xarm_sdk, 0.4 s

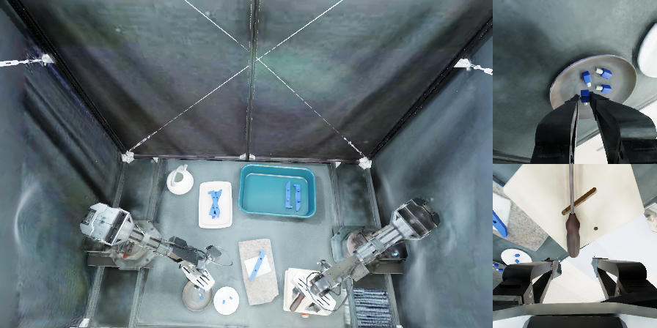R -209 -191 173, -28 23 -93, -65 -76 1, 46. L -152 187 46, -29 1 -96, -60 -78 17, 8. Camera -219 19 1258, 45 -1 -89, 2 -100 2
right.set_servo_cartesian([-209.1, -191.3, 173.3, 179.6, 21.2, -40.9])
right.set_gripper_position(635)
left.set_servo_cartesian([-151.5, 187.4, 46.1, 169.8, 13.3, -40.1])
left.set_gripper_position(107)

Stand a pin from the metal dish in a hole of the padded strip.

right.set_servo_cartesian([-208.9, -191.2, 173.2, 179.6, 21.1, -40.9])
left.set_servo_cartesian([-133.7, 147.9, 65.6, 157.4, -2.2, -47.7])
left.set_gripper_position(21)
